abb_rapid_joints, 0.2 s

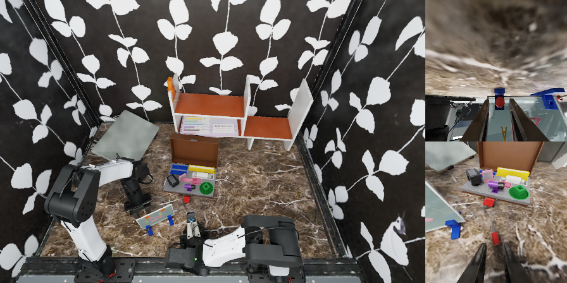R joints 88 101 43 -13 57 66, 152 1 44, 85 15 -51, 18 -98 1, 28. L joints -14 105 59 -70 21 -37, 178 196 28, -49 -25 -84, 47 -88 -1, 34. Camera -131 -64 882, 65 -1 -76, 0 -100 2
T_ROB_R: MoveAbsJ [88.1,100.6,43.3,-12.5,57.2,66.2], vmax, fine, tool0;
T_ROB_R: g_MoveTo 27.5;
T_ROB_L: MoveAbsJ [-14.5,105.0,58.9,-70.1,20.7,-37.4], vmax, fine, tool0;
T_ROB_L: g_MoveTo 33.8;

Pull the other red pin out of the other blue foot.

T_ROB_R: MoveAbsJ [88.3,100.7,43.2,-12.5,57.7,66.3], vmax, fine, tool0;
T_ROB_R: g_MoveTo 28.1;
T_ROB_L: MoveAbsJ [-14.5,105.2,58.9,-70.1,21.0,-37.1], vmax, fine, tool0;
T_ROB_L: g_MoveTo 34.3;
